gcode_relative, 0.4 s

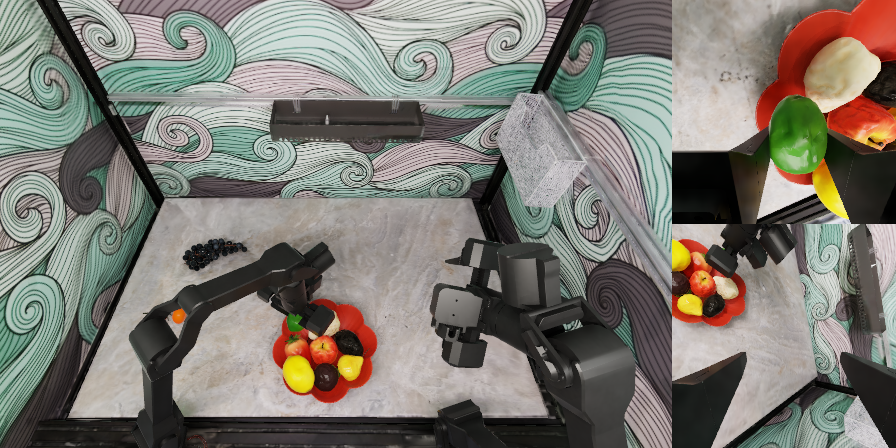R 164 -242 381, 70 29 -65, 71 -19 68, 86. L 250 36 92, 0 0 -100, -56 -83 0, 36. Camera -128 -56 894, 65 0 -76, -1 -100 0

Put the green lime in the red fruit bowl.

T1 G91 G1 X0.0 Y0.0 Z0.0 A0.0 B0.0 C0.0 S85.5
T2 G91 G1 X1.3 Y-0.2 Z-17.5 A0.1 B0.0 C-0.1 S0.0
